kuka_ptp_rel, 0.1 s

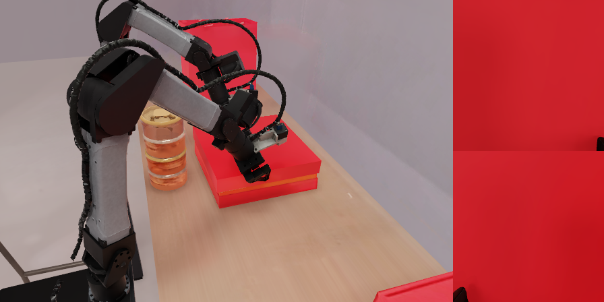R joints 30 99 59 -9 1 32, 389 -90 95, 57 31 -76, 7 -94 -33, 93. L joints -22 106 77 -37 10 -12, 389 120 95, 30 -31 -90, -24 -94 24, 93. Camera 92 -737 586, 26 80 -54, 95 -30 1

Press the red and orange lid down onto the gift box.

R: PTP_REL {A1 0.26, A2 0.13, A3 -0.56, A4 0.90, A5 0.42, A6 -0.08}
R: GRIP(92.8)
L: PTP_REL {A1 0.09, A2 -0.09, A3 -0.94, A4 1.17, A5 0.15, A6 -0.05}
